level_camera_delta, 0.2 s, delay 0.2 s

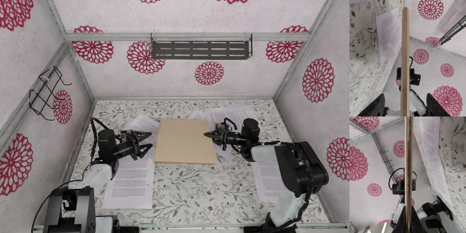R 144 721 497, -98 8 19, 0 93 -36, 6. L -105 701 460, 82 20 53, -1 -93 37, 58. Camera 883, 0 77 64, 100 0 0

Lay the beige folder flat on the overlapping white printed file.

R500500501500501499494 L517505512499500500499
